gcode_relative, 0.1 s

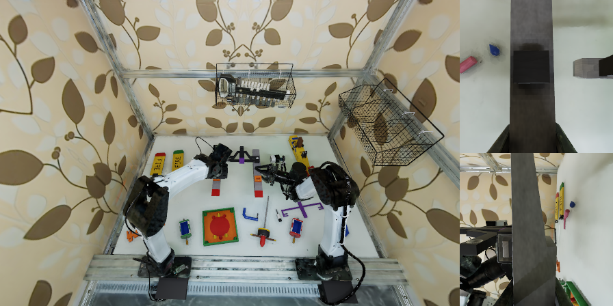R 388 -74 127, 33 94 0, 0 0 -100, 28. L 377 116 124, 49 0 -87, -1 -100 -1, 34. Camera -124 31 871, 64 3 -77, 2 -100 -2

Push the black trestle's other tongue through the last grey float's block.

T1 G91 G1 X0.0 Y0.0 Z0.0 A0.0 B0.0 C0.0 S0.0
T2 G91 G1 X0.0 Y0.0 Z0.0 A0.0 B0.0 C0.0 S0.0
